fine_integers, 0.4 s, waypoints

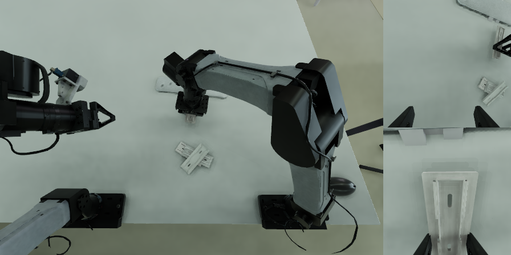R 317 3 36, 2 5 -100, -15 -99 -5, 39. L 230 251 166, 34 -35 -87, 0 -93 37, 65. Camera 53 -2 564, 36 1 -93, 1 -100 0
31691,298,3581,-30829,2261,-278,3946,22980,25115,16649,27262,961,4789,6529

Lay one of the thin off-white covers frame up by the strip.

30762,-699,2451,-31496,2111,280,2838,23033,25095,16675,27204,1003,4858,6614
